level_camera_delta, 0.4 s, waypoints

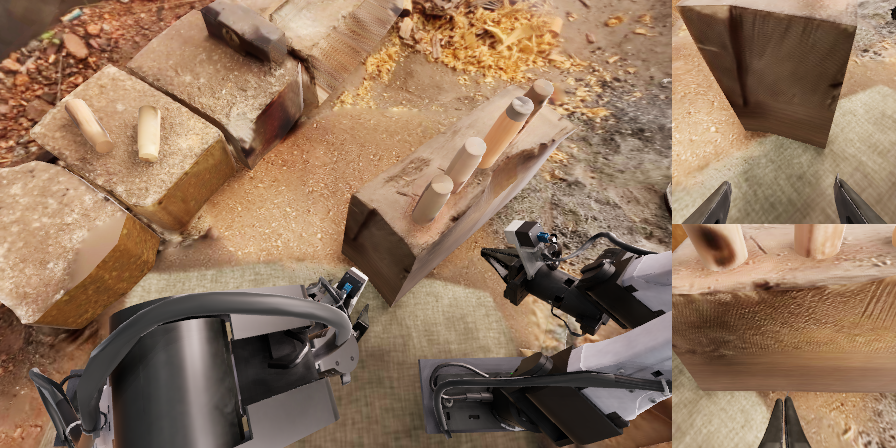R 289 629 189, -58 52 62, 75 5 66, 0. L 25 625 108, 47 61 65, 81 1 -59, 70. Camera 784, 1 93 37, 100 -1 0

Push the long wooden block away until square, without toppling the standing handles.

R488552501510495504500 L559553467507513494501
